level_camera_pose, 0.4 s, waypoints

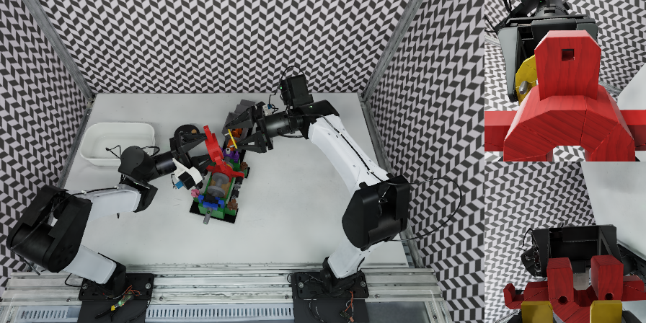R -12 592 439, -94 32 -7, 33 90 -29, 57. L -83 627 426, 93 -17 32, 27 92 -28, 64. Camera 880, 1 85 52, 100 -1 0
R497648360406532493533590471057 L479657357593483532527592472064

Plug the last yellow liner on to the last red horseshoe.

R496646360405531495531592476016 L480651356592477530531592478023
